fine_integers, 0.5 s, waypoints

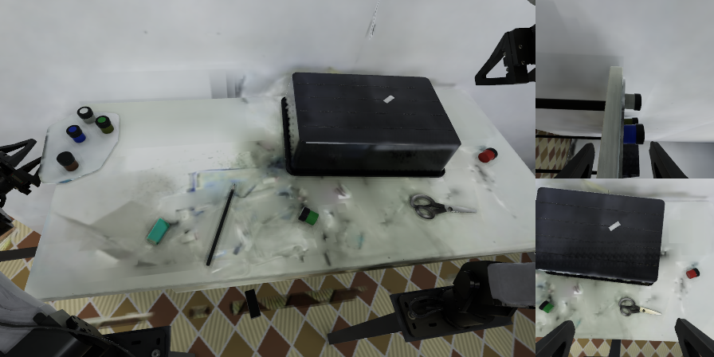R 280 -351 315, 49 1 -87, 1 -100 -1, 92. L 453 529 3, 82 -58 0, 3 4 100, 52. Camera -27 80 567, 53 -13 -84, -14 -99 6
28012,-35135,31528,-30323,-191,-7861,9200,45301,52944,280,14196,7767,7052,5179

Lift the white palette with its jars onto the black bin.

28010,-35130,31540,-30319,-192,-7867,9200,46752,51128,563,14382,7380,7440,2586
